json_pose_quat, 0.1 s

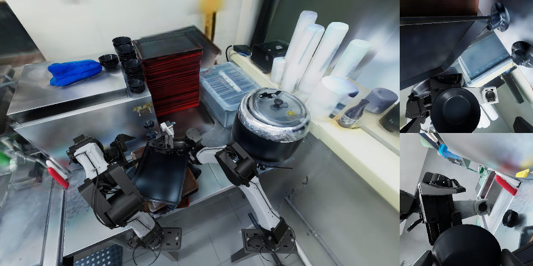R 327 270 203, -21 97 14, 33 21 -92, 64. L 305 329 215, 65 -59 -49, 75 40 52, 90. Camera -122 64 829, 65 -1 -76, 1 -100 2
{"right": {"position": [0.327, 0.270, 0.203], "rotation": [0.754, -0.626, -0.191, -0.059], "gripper": 0.064}, "left": {"position": [0.305, 0.329, 0.215], "rotation": [0.507, 0.545, 0.668, -0.025], "gripper": 0.090}}

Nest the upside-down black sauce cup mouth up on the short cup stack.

{"right": {"position": [0.328, 0.270, 0.214], "rotation": [0.758, -0.617, -0.196, -0.076], "gripper": 0.061}, "left": {"rotation": [0.507, 0.545, 0.667, -0.026]}}
